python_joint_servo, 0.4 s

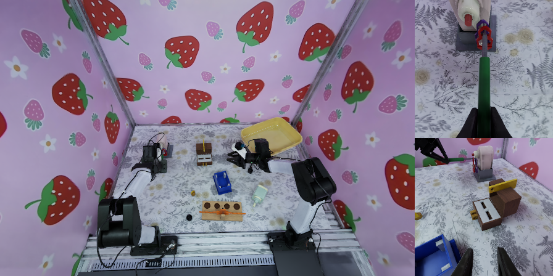R joints 16 106 53 19 -51 -27, 390 -63 119, 30 89 -35, 95 -33 0, 27. L joints 1 81 49 -23 0 1, 356 311 108, 57 0 -82, 0 -100 0, 13. Camera -128 76 911, 64 -2 -77, -3 -100 0
right.servo_j([0.273, 1.853, 0.930, 0.328, -0.882, -0.477])
right.gripper.move(0.027)
left.servo_j([0.013, 1.411, 0.847, -0.393, -0.001, 0.026])
left.gripper.move(0.013)

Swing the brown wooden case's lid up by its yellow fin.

right.gripper.move(0.028)
left.servo_j([0.014, 1.395, 0.832, -0.394, -0.002, 0.027])
left.gripper.move(0.000)
